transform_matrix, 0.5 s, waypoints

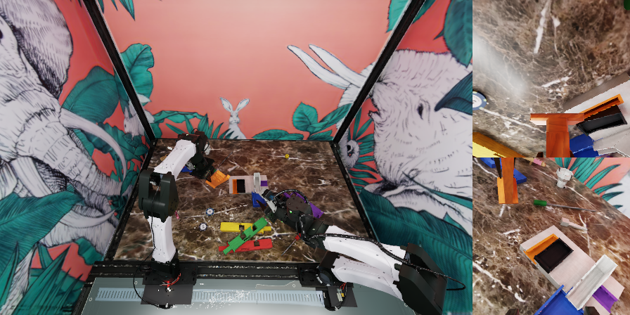R 243 -57 168, 71 60 -35, 70 -66 28, 42. L 370 173 125, -3 -29 -96, 86 -49 12, 14. Camera -129 56 874, 64 -1 -77, 1 -100 1
right matrix: 0.062 0.697 0.715 0.243 0.444 -0.661 0.605 -0.057 0.894 0.280 -0.351 0.168; gripper: 0.042
left matrix: 0.502 0.864 -0.028 0.370 0.823 -0.487 -0.292 0.173 -0.266 0.123 -0.956 0.125; gripper: 0.014

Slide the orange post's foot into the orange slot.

right matrix: -0.152 0.749 0.645 0.226 0.410 -0.546 0.730 -0.046 0.899 0.375 -0.224 0.185; gripper: 0.041
left matrix: 0.590 0.802 -0.093 0.342 0.643 -0.537 -0.545 0.107 -0.487 0.262 -0.833 0.140; gripper: 0.000
